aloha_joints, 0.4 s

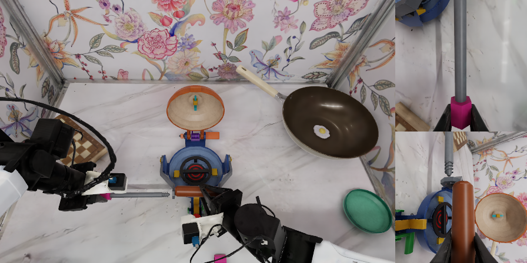R joints 61 69 24 23 20 -64, 218 -18 143, 71 61 -35, 46 -2 89, 25. L joints -4 72 57 -68 20 85, 216 233 132, 10 -35 -93, -99 -2 -11, 22. Camera 8 8 696, 58 -1 -81, 0 -100 1
[-0.064, 1.259, 0.994, -1.179, 0.343, 1.488, 0.24, 1.069, 1.196, 0.419, 0.397, 0.346, -1.114, 0.27]

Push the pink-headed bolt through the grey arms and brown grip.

[-0.069, 1.272, 1.009, -1.175, 0.330, 1.473, 0.00, 1.044, 1.244, 0.396, 0.471, 0.299, -1.135, 0.00]
